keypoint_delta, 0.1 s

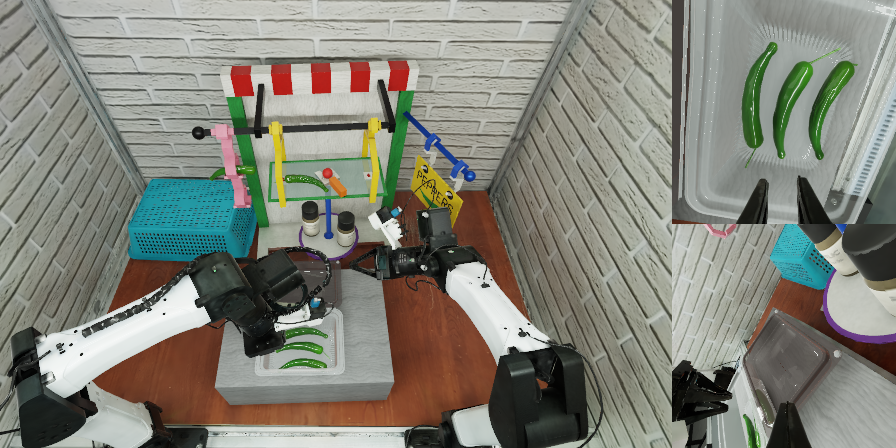R 47 666 421, -90 40 18, 44 75 49, 0. L -110 694 270, 19 98 4, 24 -1 -97, 19. Camera 903, 1 78 62, 100 -1 0

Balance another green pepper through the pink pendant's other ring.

R500500500500500500500500500 L508518503498500506502499497
